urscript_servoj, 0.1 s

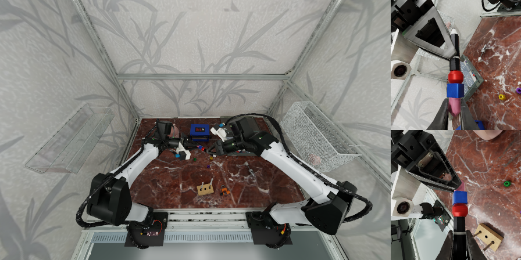R joints 34 85 81 -46 -38 24, 255 -10 267, 8 80 -60, 44 -57 -70, 14. L joints -16 87 64 -18 70 103, 296 50 252, -3 -97 -22, -45 21 -87, 13. Camera -45 55 798, 63 1 -77, 0 -100 -1
servoj([0.5938, 1.4748, 1.4099, -0.8079, -0.6609, 0.4214]) # right
rq_move(217) # right
servoj([-0.2866, 1.5157, 1.1101, -0.3090, 1.2290, 1.8009]) # left
rq_move(219) # left

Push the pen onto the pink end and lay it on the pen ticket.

servoj([0.6006, 1.4822, 1.4076, -0.7776, -0.6593, 0.4314]) # right
rq_move(255) # right
servoj([-0.2883, 1.5138, 1.1139, -0.3054, 1.2383, 1.8013]) # left
rq_move(182) # left
